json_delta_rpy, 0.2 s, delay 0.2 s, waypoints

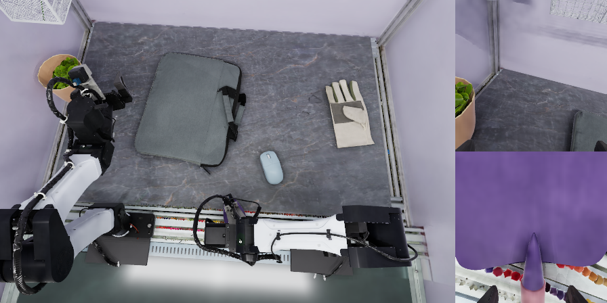R -4 -61 12, 4 1 -100, 46 -89 1, 53. L 379 354 201, 96 22 -18, 25 -96 12, 93. Camera -15 -12 846, 31 1 -95, 6 -100 1

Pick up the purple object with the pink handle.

{"right": {"position": {"x": 1.0, "y": 0.1, "z": -0.8}, "rotation": {"roll": -0.2, "pitch": 0.0, "yaw": -0.2}, "grip": 0.00}, "left": {"position": {"x": 0.0, "y": 0.0, "z": 0.1}}}
